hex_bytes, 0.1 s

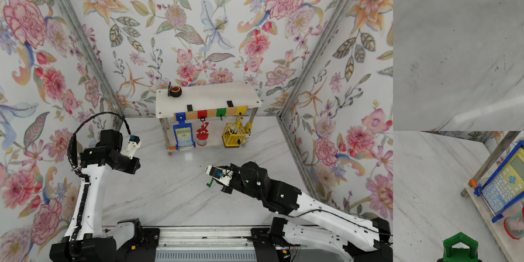R 55 599 294, -74 39 55, 38 -43 82, 22. L -274 656 350, 15 92 37, 96 -3 -29, 30. Camera 878, -1 77 64, 100 1 0

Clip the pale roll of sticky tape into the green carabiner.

8048A380B76B7DA8A3FFF7E37277D086381A735ABB
